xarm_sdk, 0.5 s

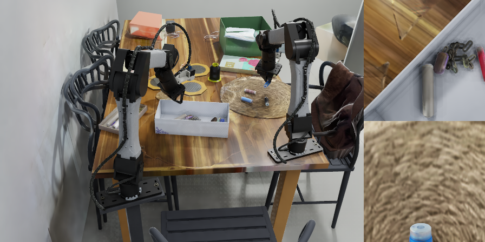R 397 -417 72, 20 -25 -95, -79 -62 0, 14. L 324 40 115, 21 -37 -91, -94 -34 -8, 33. Camera -790 398 873, 76 -26 -60, -33 -95 -1
right.set_servo_cartesian([396.8, -417.4, 71.9, 179.9, -18.6, -51.8])
right.set_gripper_position(128)
left.set_servo_cartesian([323.7, 39.6, 114.6, -175.1, -24.5, -72.1])
left.set_gripper_position(299)

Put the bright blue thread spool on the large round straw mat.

right.set_servo_cartesian([396.7, -415.9, 33.1, 179.7, -15.9, -51.9])
right.set_gripper_position(90)
left.set_servo_cartesian([332.3, 31.0, 49.6, -174.9, -24.7, -71.5])
left.set_gripper_position(305)
